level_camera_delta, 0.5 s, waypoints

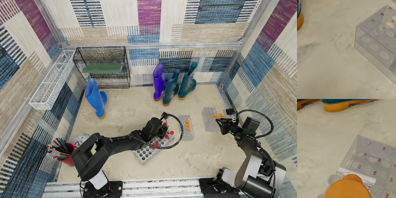R 417 755 441, -33 45 83, 93 1 37, 14. L 85 766 417, 55 53 64, 75 1 -66, 42. Camera 887, -1 78 63, 100 1 0

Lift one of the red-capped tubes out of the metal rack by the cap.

R497500501500499500495 L503496502501501499501
